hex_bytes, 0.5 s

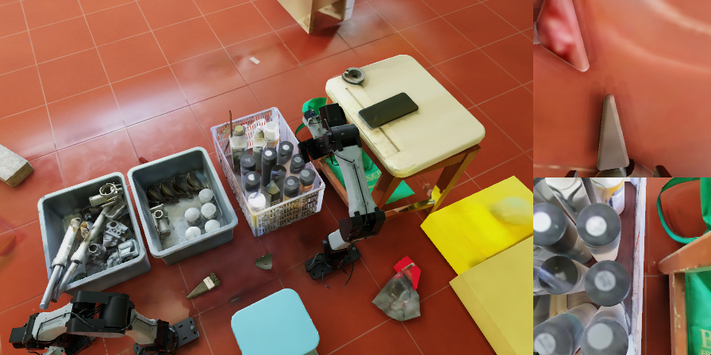R 158 1010 753, -24 86 46, 89 1 45, 95. L -570 1292 215, 8 99 11, -68 -2 73, 45. Camera 1330, 0 84 54, 100 0 0

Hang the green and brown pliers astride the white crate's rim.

8008008008008008000008067FB8BD8047FB80088E
